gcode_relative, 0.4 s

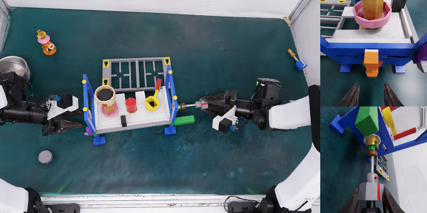R 330 -164 49, 29 92 -27, 52 8 85, 35. L 272 235 54, 13 -78 -61, -99 -15 -2, 34. Camera -14 21 724, 44 -5 -90, -2 -100 5

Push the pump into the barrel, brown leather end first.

T1 G91 G1 X-0.3 Y0.0 Z-0.4 A0.0 B0.2 C0.0 S0.0
T2 G91 G1 X-0.3 Y-0.3 Z-0.2 A0.0 B0.4 C-0.1 S33.6
